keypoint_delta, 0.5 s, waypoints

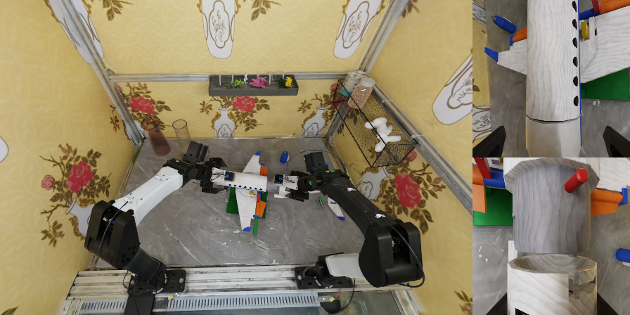R 220 709 424, -36 86 37, 17 -33 93, 68. L -60 666 448, 58 74 33, -15 50 -86, 92. Camera 849, 0 77 64, 100 0 0

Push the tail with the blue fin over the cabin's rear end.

R501498498499494515494502489 L500500500499502496501498504
